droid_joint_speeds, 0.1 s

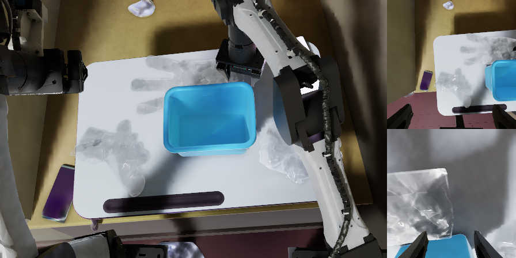R joints 24 146 135 -87 -5 40, 414 -34 47, -15 2 -99, -28 -96 3, 57. L joints 13 78 99 -83 6 10, 284 277 313, 48 0 -88, 1 -100 1, 93. Camera -37 -19 862, 37 10 -92, 3 -99 -10

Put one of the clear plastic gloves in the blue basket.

[0.01, 0.02, -0.08, 0.13, 0.03, 0.02, 0.40, 0.00, 0.00, 0.00, 0.00, 0.00, 0.00, 0.00]
